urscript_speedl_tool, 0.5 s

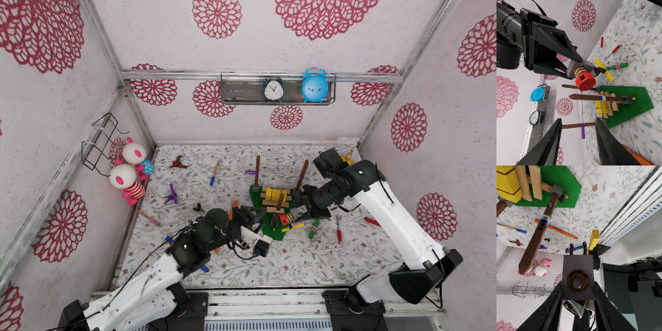R 160 632 305, -59 80 -10, 27 7 -96, 39. L 53 634 298, 82 27 51, -7 92 -37, 48. Camera 909, 1 79 62, 100 -2 0

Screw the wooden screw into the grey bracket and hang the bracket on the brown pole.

speedl(in_tool([0.016, 0.034, 0.142, -0.08, 0.89, -0.94]), a=5) # right
rq_move(255) # right
speedl(in_tool([-0.177, 0.014, -0.055, -0.12, -0.71, -1.13]), a=5) # left
rq_move(122) # left
